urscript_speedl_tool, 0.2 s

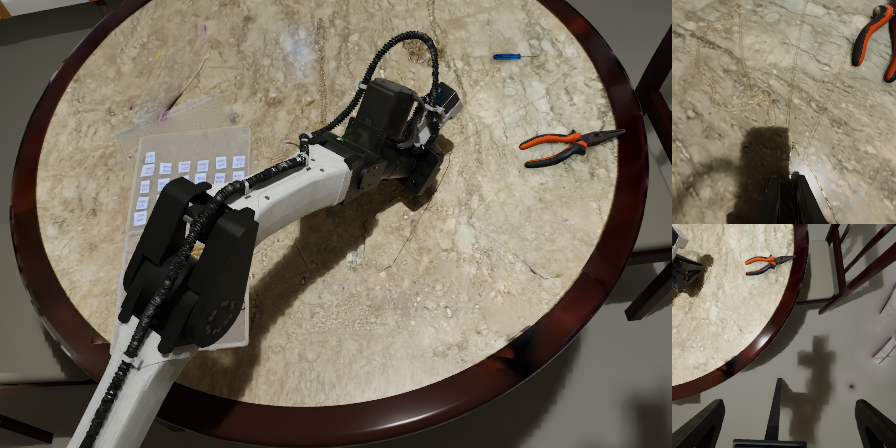R 344 398 246, 2 87 49, 100 -1 -2, 94. L 88 709 530, 58 66 48, 64 -1 -77, 12. Camera 727, -8 86 51, 100 9 0

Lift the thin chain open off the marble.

speedl(in_tool([0.000, 0.000, 0.000, 0.00, 0.00, 0.00]), a=5) # right
rq_move(0) # right
speedl(in_tool([-0.015, 0.000, 0.021, 0.00, 0.00, 0.00]), a=5) # left
rq_move(223) # left
